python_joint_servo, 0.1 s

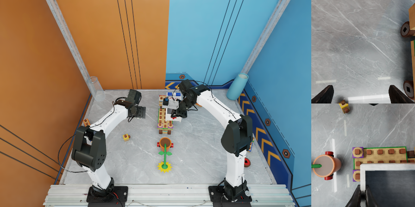R joints 26 116 110 -67 -27 -55, 369 -36 172, 3 51 -86, 100 -8 -1, 6. L joints -20 99 78 -39 -7 -14, 413 184 136, 51 -4 -86, -7 -100 1, 85. Camera -135 58 871, 65 1 -76, 0 -100 -1
right.servo_j([0.462, 2.029, 1.918, -1.171, -0.463, -0.952])
right.gripper.move(0.006)
left.servo_j([-0.343, 1.726, 1.355, -0.683, -0.130, -0.237])
left.gripper.move(0.085)

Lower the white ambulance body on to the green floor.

right.servo_j([0.493, 2.052, 1.972, -1.177, -0.449, -0.930])
right.gripper.move(0.000)
left.gripper.move(0.084)
